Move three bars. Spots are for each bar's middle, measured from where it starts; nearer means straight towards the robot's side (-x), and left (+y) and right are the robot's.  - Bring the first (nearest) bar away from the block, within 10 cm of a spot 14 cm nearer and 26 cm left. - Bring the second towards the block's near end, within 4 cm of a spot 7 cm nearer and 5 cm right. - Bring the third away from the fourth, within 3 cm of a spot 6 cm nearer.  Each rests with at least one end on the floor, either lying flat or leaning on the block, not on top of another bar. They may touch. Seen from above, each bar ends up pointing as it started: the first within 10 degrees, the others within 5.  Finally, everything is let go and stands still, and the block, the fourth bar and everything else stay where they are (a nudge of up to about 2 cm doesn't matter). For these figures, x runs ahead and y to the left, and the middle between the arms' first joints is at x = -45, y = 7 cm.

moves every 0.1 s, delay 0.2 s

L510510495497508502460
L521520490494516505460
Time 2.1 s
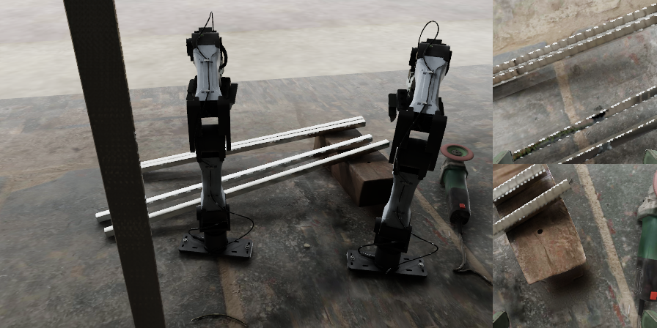C533 R615641514509589545599499484092 L476640535504587549599503487092

L532532484490525508478
L536534480489530510500
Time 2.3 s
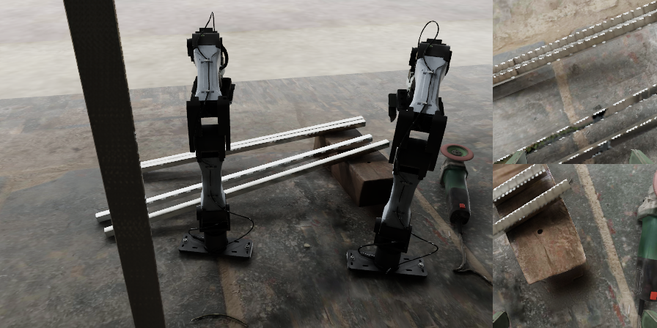C533 R615641514509589545599499484092 L479643534506589545598503481053

L538537477489534511500
L539539475488536512500
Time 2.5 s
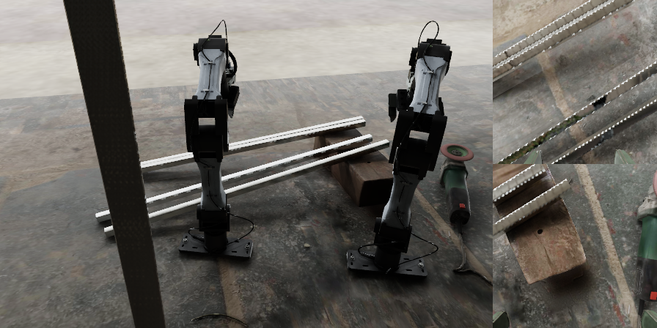C533 R615641514509589545599499484092 L484648532508591540595505469051

L538542475488537512500
L537544477488537512500
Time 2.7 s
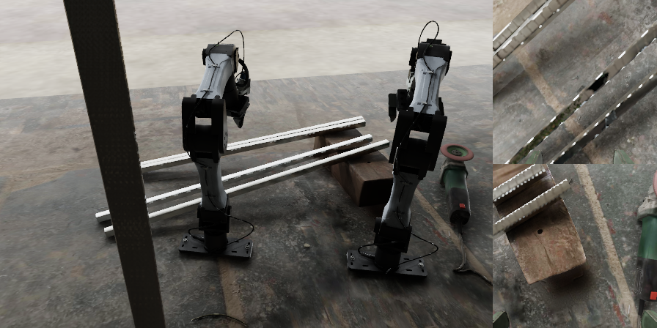C533 R615641514509589545599499484092 L491654529510595531587506452050

L530548483487535512500
L525550488488534511500
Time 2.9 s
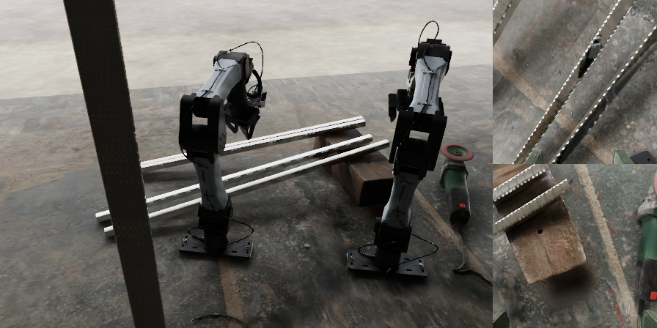C533 R615641514509589545599499484092 L500662523510598519571507430050

L516547492490530509500
L510543493491528508500
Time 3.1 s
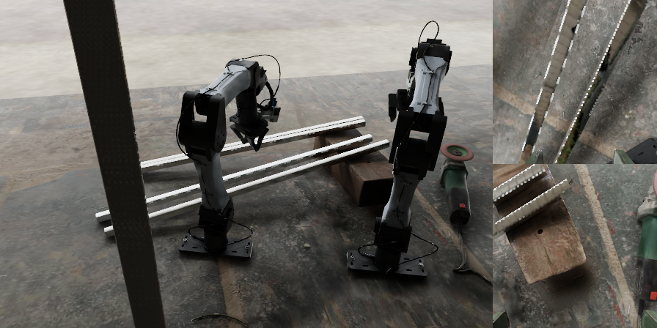C533 R615641514509589545599499484092 L505671521506599510558505418050

L505536496494521506500
L502531498496515504500
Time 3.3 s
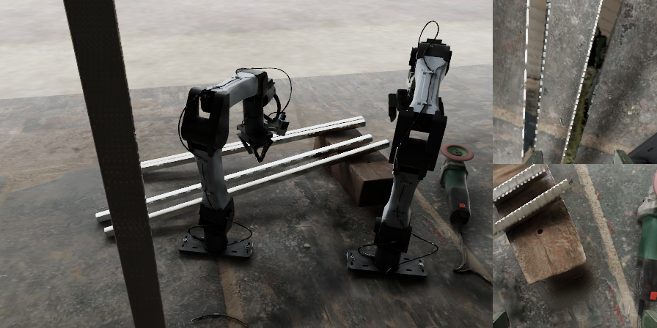C533 R615641514509589545599499484092 L507678520503600504545502411050

L500523499498509502500
L500518499499505501500
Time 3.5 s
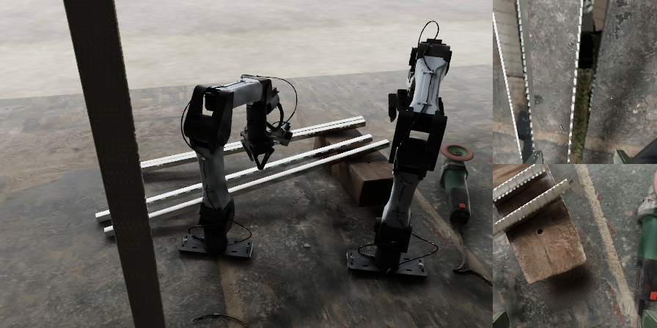C533 R615641514509589545599499484092 L507682519501600502539501408050

L500511499499503501500
L500507499
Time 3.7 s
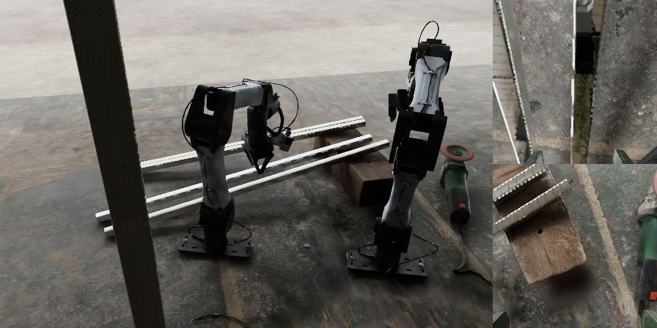C533 R615641514509589545599499484092 L507686519501600501535501406050

L500505499
L500504499
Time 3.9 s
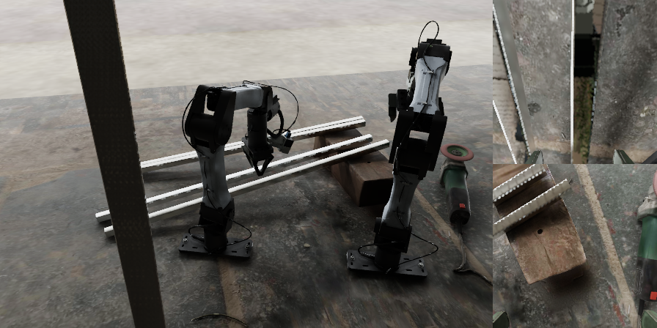C533 R615641514509589545599499484092 L507687519500600501535500406050

L500504499
L501504499
L501504499
L501504499
L500504500
L500504500
L500503500
L500503500
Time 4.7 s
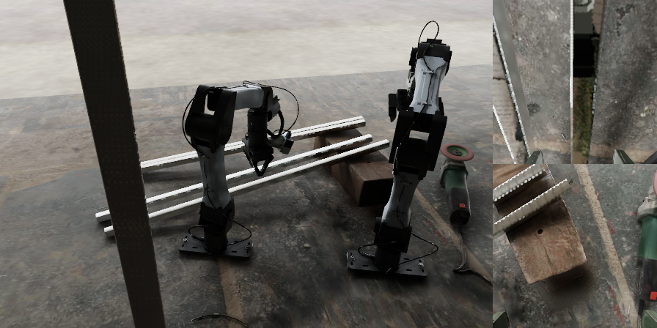C533 R615641514509589545599499484092 L507687519500600500534500406050

L500503500
L500503500
L500503499
L500502500
hold
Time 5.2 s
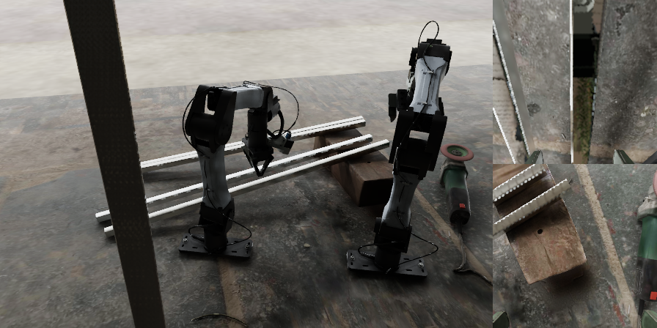C533 R615641514509589545599499484092 L507687519500600500534500406050

hold
hold
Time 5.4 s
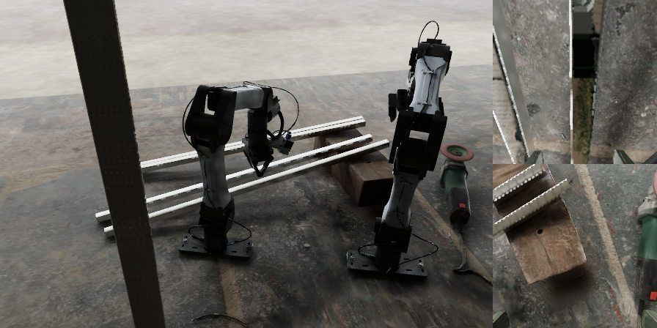C533 R615641514509589545599499484092 L507687519500600500534500406050

L501511499
L501520499
L500528496
L500531495499501500500
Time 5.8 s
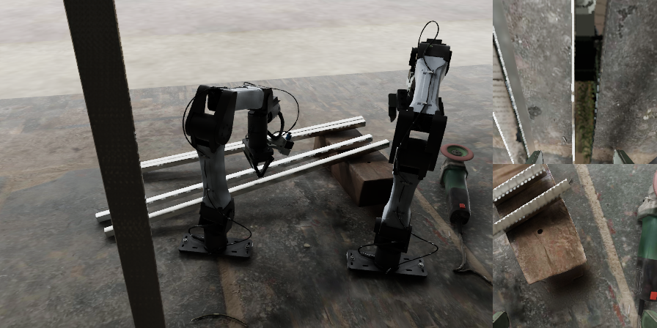C533 R615641514509589545599499484092 L508689520501600501534501406050

L500527495
L500523495
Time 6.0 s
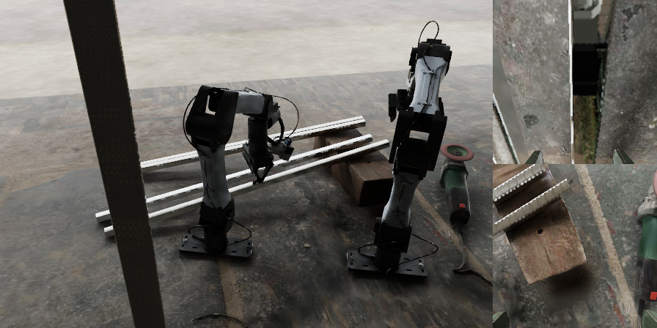C533 R615641514509589545599499484092 L508694520501600501533501406050

L501513496499500500460
L500506497499500501460
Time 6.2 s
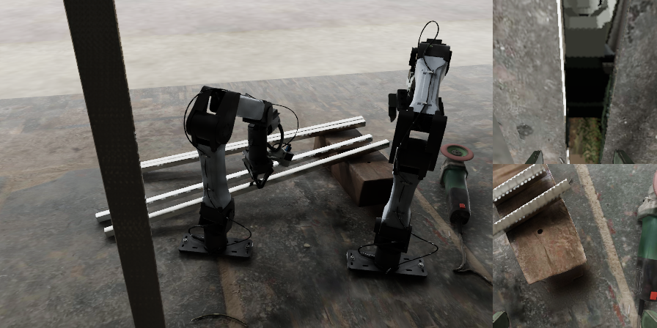C533 R615642514509589545599499484092 L508700519501600501533501406050

L501501498500500500469
L501501499500500500478
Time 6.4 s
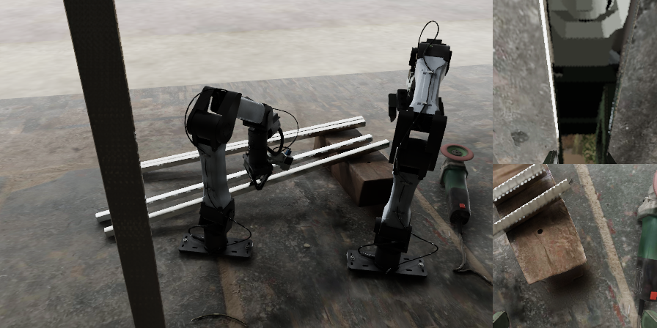C533 R615642514509589545599499484092 L508701518500600501533500406022

L501501499500500500478
L501501499500500500478
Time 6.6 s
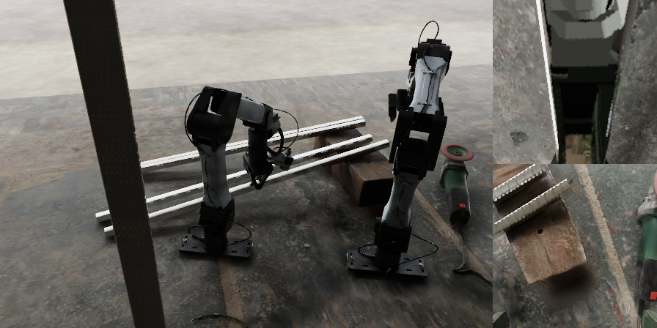C533 R615642514509589545599499484092 L508701518500600501533500406022

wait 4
L500492499
L500483499
L494474498
L489466500
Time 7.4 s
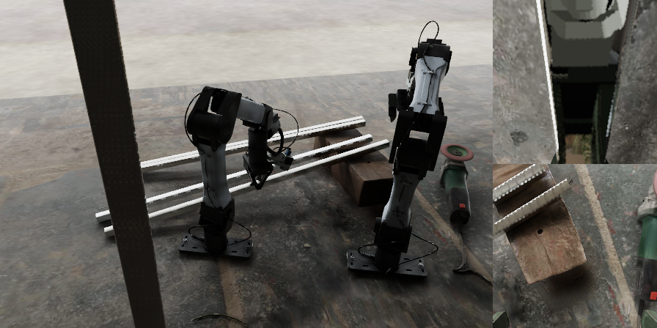C533 R615642514509589545599499484092 L508701518500600500533500406022

L479466502505500498490
L470468504507500497490
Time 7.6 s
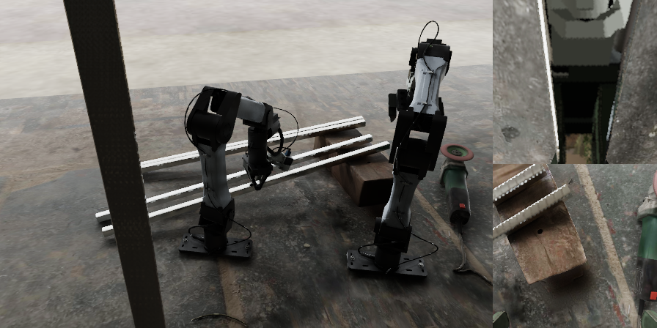C533 R615642514509589545599499484092 L507700515499600496533496406022

L462473503508500497490
L457480498507501497490
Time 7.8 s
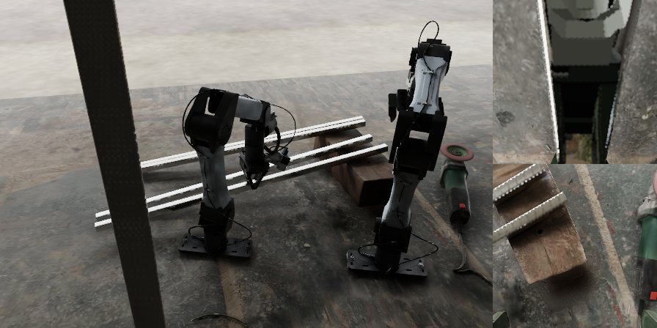C533 R615642514509589545599499484092 L501696514498600495533496406022

L451487491505502498490
L447491486503503499490
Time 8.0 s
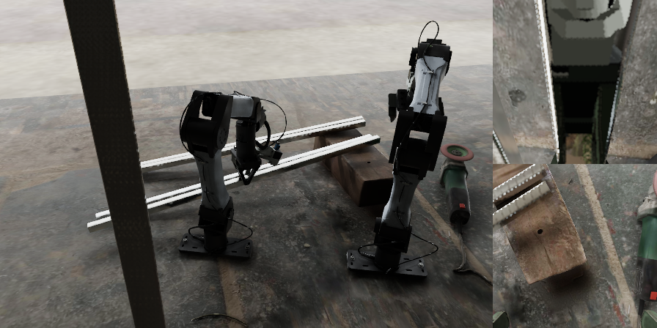C533 R615642514509589545599499484092 L497694515500600498534498406022

L444493485503504500490
L442494485503505500490
